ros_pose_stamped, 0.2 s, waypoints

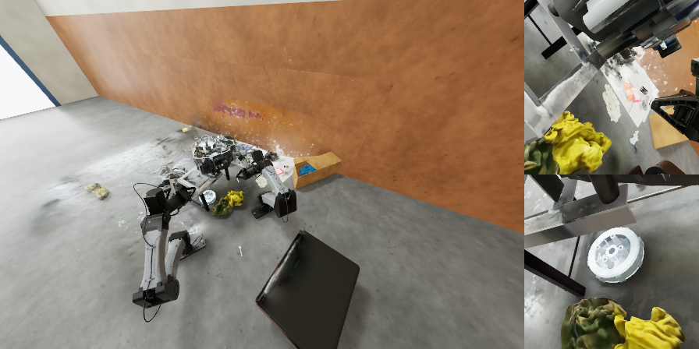R 179 -156 222, 52 69 -51, 52 -73 -45, 3. L 140 116 285, 56 -78 -28, -35 -53 77, 46. Camera -491 77 903, 61 -38 -69, -52 -85 0
right_pose: {position: {x: 0.1792, y: -0.1565, z: 0.2215}, orientation: {x: -0.853, y: -0.159, z: -0.369, w: 0.333}}
right_gripper: {position: 0.0030}
left_pose: {position: {x: 0.1396, y: 0.1160, z: 0.2852}, orientation: {x: 0.799, y: -0.005, z: 0.355, w: 0.485}}
left_gripper: {position: 0.0456}

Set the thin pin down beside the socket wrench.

right_pose: {position: {x: 0.1611, y: -0.1339, z: 0.2396}, orientation: {x: -0.844, y: -0.142, z: -0.365, w: 0.367}}
right_gripper: {position: 0.0000}
left_pose: {position: {x: 0.1281, y: 0.0966, z: 0.2799}, orientation: {x: 0.775, y: -0.050, z: 0.341, w: 0.530}}
left_gripper: {position: 0.0467}
